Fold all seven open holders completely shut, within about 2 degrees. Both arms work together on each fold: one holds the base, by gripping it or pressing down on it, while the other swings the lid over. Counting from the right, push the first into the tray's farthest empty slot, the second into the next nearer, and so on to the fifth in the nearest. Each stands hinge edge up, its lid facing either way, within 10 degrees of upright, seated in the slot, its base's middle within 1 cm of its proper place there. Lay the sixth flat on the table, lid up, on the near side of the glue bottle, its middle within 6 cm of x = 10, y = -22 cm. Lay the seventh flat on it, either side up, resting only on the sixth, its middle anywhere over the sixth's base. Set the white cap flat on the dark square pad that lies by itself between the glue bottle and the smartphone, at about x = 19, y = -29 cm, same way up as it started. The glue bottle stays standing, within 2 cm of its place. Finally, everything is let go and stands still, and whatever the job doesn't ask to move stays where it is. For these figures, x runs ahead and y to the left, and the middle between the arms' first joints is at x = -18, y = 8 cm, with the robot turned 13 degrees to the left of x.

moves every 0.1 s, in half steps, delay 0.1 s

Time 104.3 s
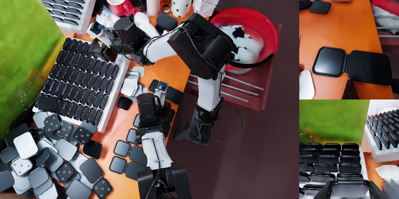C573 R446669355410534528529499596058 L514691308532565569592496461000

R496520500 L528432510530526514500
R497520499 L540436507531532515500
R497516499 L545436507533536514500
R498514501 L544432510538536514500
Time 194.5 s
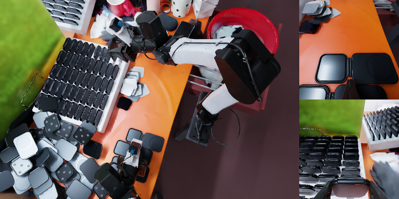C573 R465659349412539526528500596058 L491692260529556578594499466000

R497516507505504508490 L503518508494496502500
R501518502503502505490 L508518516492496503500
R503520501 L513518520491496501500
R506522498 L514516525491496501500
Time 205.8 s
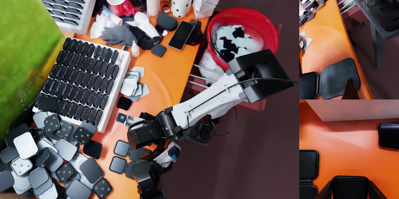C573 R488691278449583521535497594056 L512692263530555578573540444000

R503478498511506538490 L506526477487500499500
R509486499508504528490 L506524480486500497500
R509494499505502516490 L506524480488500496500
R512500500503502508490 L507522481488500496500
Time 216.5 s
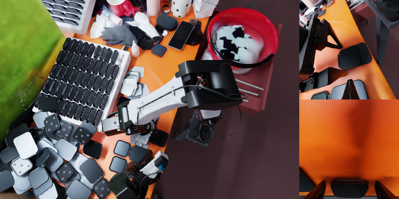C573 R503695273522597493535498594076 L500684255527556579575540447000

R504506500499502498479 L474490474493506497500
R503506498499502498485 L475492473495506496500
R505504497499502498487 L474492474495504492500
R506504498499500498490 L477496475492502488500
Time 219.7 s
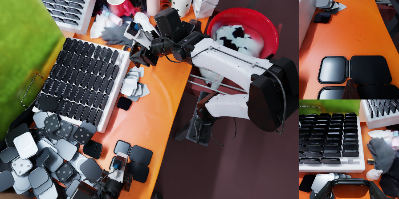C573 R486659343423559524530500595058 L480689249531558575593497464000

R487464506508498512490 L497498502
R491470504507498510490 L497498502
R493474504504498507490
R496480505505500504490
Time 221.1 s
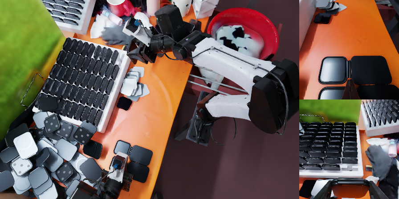C573 R484654344419553526529498596058 L479689249531558575593498463000

hold
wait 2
R488504503499498506490 L498514497500498500500
R475504506502498511490 L497526495501496502500
R455506512504498521490 L497532495
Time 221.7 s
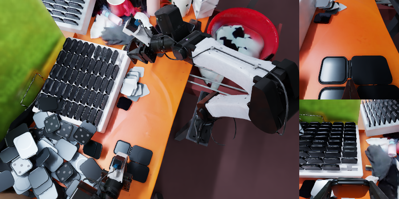C573 R483654344419552526530498595058 L479689249531558575593498463000

R442510514506498527490 L501532494
R438520514505498530490 L501524497
R436518515508500531490 L501520497
R450518515508500528490 L501520494
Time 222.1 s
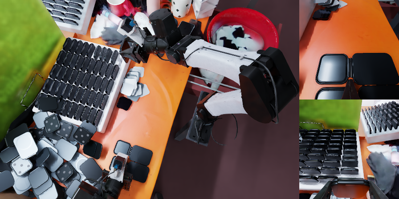C573 R476657346414544527529499596058 L479693249531557576593499463000

R467518512508500523490 L502520492496496500500
R484516508508502516490 L504518495493496500500
R491518504505500511490 L509518499490496499500
R494518499504500507490 L516518506490496499500
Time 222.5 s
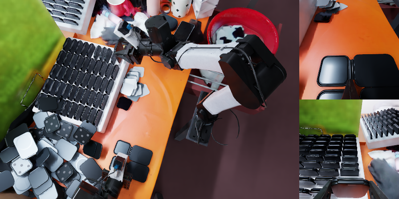C573 R471660348411535528530499595058 L479693250530555578593500463000

R498522497 L521518510490496499500
R501522494 L526518514492496498500
R501522494 L524516515492494498500
R501520494 L521514518492494498500
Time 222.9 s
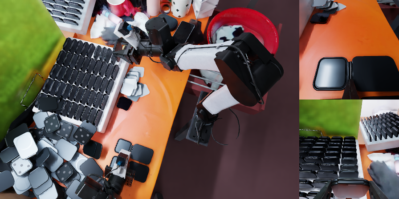C573 R470660349410532529530498595058 L481694253531555577593500463000

R503522493 L521514518490494499500
R503524493 L520514516490492499500
R503524493 L521514515490492499500
R503522493 L521514515490492499500
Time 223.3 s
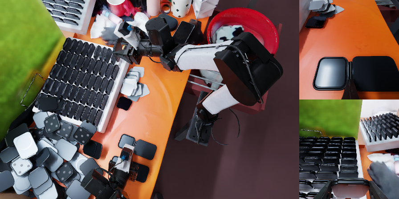C573 R470660349410532529530498595058 L484694257531555577593500462000

R501512494 L521514515490492499500
R500502500 L520514513491492501500
L520516513491492501500
L519514514491492501500
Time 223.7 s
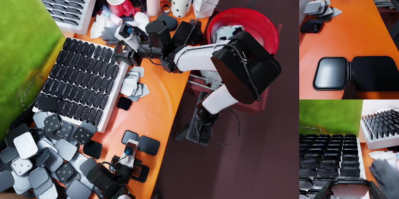C573 R470662348410533528530499595058 L487694261531555577593500462000

L520514516490492499500
L518516517490492499500
L517516515493492500500
L514516515493492500500
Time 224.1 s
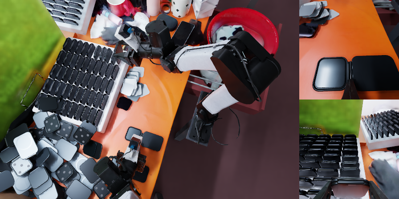C573 R470662348410533529530499595058 L491694264532556576593500462000

L512516511493492500500
L508516505493492500500
L503516498491492501500
L501516494491492501500
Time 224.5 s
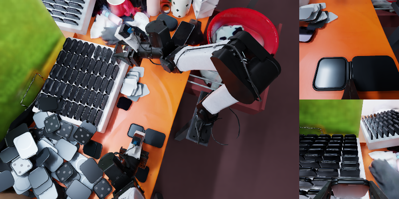C573 R470663348410533529530499595058 L493694267532556577593499462000

L500516493492492503500
L500516493492492503500
L500516493492494503500
L501516490491494501500
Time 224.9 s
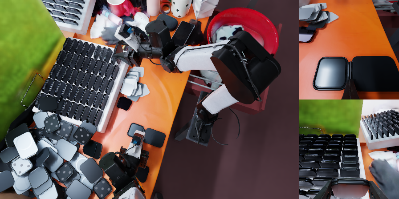C573 R470663348410533529530499595058 L493694268531556577593500463000

L501516490493496500500
L502514489493496500500
L502514489493498500500
L502514489492498498500
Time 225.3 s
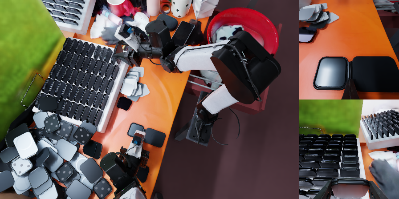C573 R470663348410533529530499595058 L493694268530556578593501464000

L502514489492498498500
L502514489492498498500
R500502500 L501506490493498497500
R500504500 L499498491494498499500
R500508500 L499490491
R499510498 L499482491
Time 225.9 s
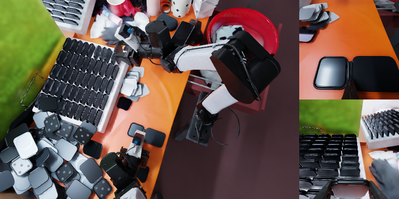C573 R470663348410533528530499595058 L493694267529557577594501465000

R499512498 L499472491
R500512500 L498464494
R500516500 L495454496506502501500
R501520497 L493446500511504502500
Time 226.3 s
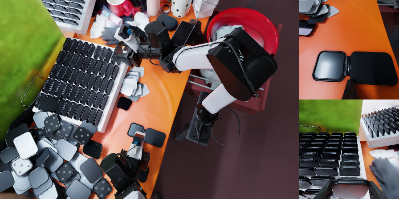C573 R470665348410534528530499595058 L493693264528561574594497467000

R501522497 L493442504512504504500
R501520497 L491440508512506504500
R501518497 L505442511516512511500
R501518497 L517444515519518519500
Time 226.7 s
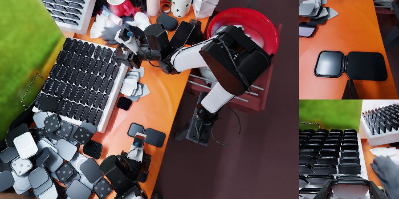C573 R469669348410535528530500595058 L494689263528562573594497467000

R501518497 L528452518521522525500
R501518497 L538462514520526527500
R502518496 L540470510520526527500
R502520496 L536470512521526529500
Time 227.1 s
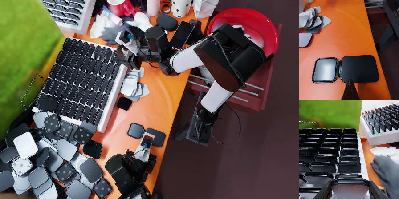C573 R469671349410533529530499595058 L499686263528563573591507459000

R504518495 L534466516525528531500
R504514495 L533462522528528532500
R504512495499500498514 L529464522527526530500
R504512495499500498511 L526464521526522529500
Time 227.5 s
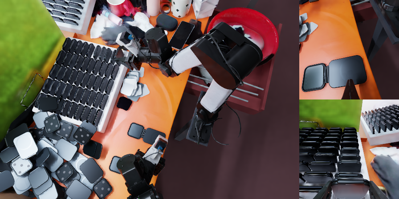C573 R469672349410532529530499595060 L506686262530564570583518448000

R504506495499500498507 L519470521525520524500
R504500495 L515474519525518520500
R509488492498500497500 L506478520524514515500
R512476490 L501482521522510512500
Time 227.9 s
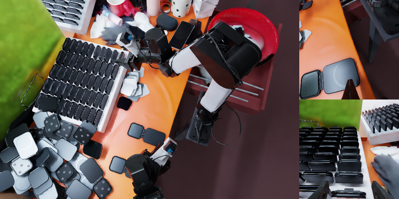C573 R469673348410533528530499595069 L510687261530565570577527442000

R517448486497500495500 L500484522520508509500
R522428486497500495500 L498482523518508505500
R525436465493502485500 L498478523519508504500
R525456443489502476500 L495478522519508504500
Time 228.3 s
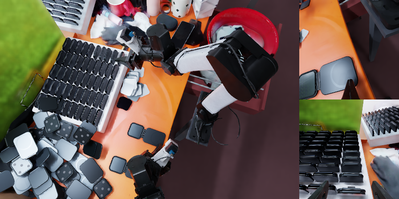C573 R471664347410533528530499595069 L510690261529565570575530441000

R532500413484504460500 L497478521518508502500
R532530391479506449500 L497476521518508502500
R540550377478508440500 L500472522518508502500
R546556373478514436500 L499470520518506502500
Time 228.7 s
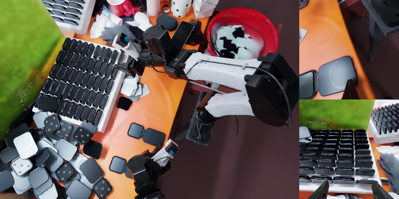C573 R473659332415546525527499596069 L510691261529565570575531441000

R551556369478518433500 L499470520517506501500
R557552370482520431500 L499470520517506501500
R561550370483524430500 L499470520517506501500
R562548372485526429500 L500472519514506500500
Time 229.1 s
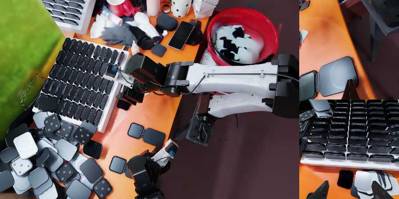C573 R475665306432571516524501597069 L510690262528564571574532441000

R563558376484526427500 L501478513512506500500
R562562382486526426500 L499484510509504499500
R555572419487522432509 L498488508
R547578451488518437509 L499492506
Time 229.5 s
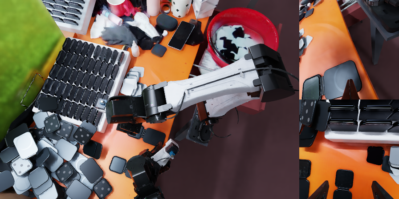C573 R479673281461592510526500597070 L510688263530560574573535441000

R542576480487514447506 L500496504
R534568490486508457500
R526550495487506468500
R522538500490504473500
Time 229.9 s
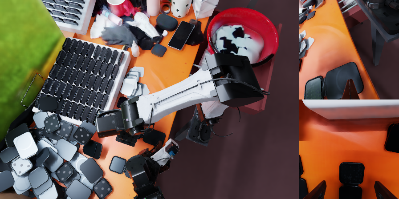C573 R484686276487599506531498595077 L510688264531559574573536441000

R516524502494502480500
R514516503497500485500
R514506503498500489500
R513500501499500491500
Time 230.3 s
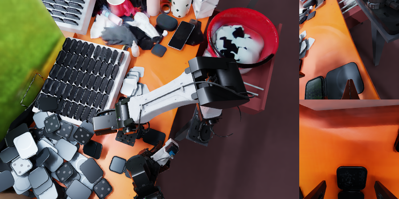C573 R485691276495600503533499594077 L510687264531559575573536441000

R511496502500500493500
R511496502500498493500
R514498503500498493500
R517498504500498493500
